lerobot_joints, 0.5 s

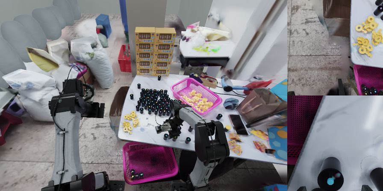R joints 11 104 70 -58 -16 -97, 299 -126 57, -7 26 -96, 96 29 1, 62. L joints 14 76 99 -83 7 12, 276 276 318, 50 1 -87, 0 -100 0, 92. Camera -96 19 846, 68 2 -74, 3 -100 0
{"right_j1.pos": 10.6, "right_j2.pos": 103.7, "right_j3.pos": 69.8, "right_j4.pos": -57.7, "right_j5.pos": -15.8, "right_j6.pos": -96.6, "right_grip.pos": 68, "left_j1.pos": 13.9, "left_j2.pos": 76.3, "left_j3.pos": 98.8, "left_j4.pos": -83.2, "left_j5.pos": 6.7, "left_j6.pos": 12.0, "left_grip.pos": 100}

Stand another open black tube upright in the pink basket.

{"right_j1.pos": 11.4, "right_j2.pos": 104.5, "right_j3.pos": 66.8, "right_j4.pos": -54.7, "right_j5.pos": -16.0, "right_j6.pos": -95.3, "right_grip.pos": 68, "left_j1.pos": 13.9, "left_j2.pos": 76.3, "left_j3.pos": 98.8, "left_j4.pos": -83.2, "left_j5.pos": 6.7, "left_j6.pos": 12.0, "left_grip.pos": 100}
